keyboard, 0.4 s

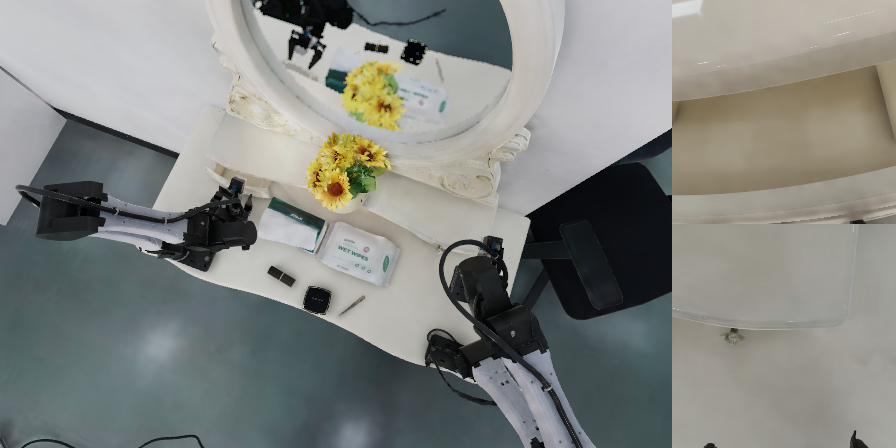R 288 905 112, 12 85 51, 97 0 -22, 53. L -270 1046 343, 17 55 82, 92 21 -33, 53. Camera 1238, -1 97 24, 100 1 0

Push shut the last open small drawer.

L> d7 w17 i1
